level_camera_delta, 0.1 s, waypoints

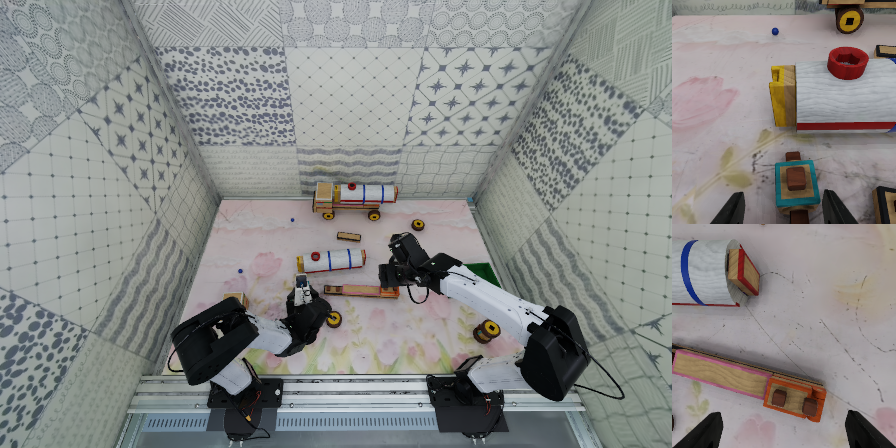R 181 761 412, -17 88 45, 98 10 17, 75. L -107 837 394, -16 40 90, 99 5 15, 48. Camera 894, 0 78 63, 100 0 0

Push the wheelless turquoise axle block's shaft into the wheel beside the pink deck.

R500500500500500500501 L507499502508493496501
